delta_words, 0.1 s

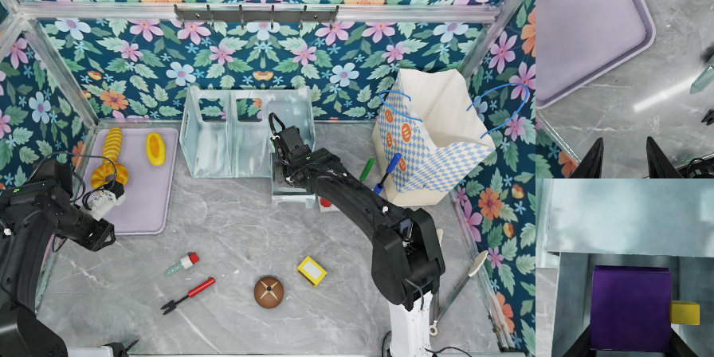R 73 746 474, -5 86 50, 100 3 6, 54. L -371 711 280, 7 99 15, 89 1 -46, 39. Camera 853, 1 85 53, 100 -1 0

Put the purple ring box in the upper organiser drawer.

R down 20 away 13 tipnear 2 tipright 1 close 12 L right 0 tipaway 0 open 1
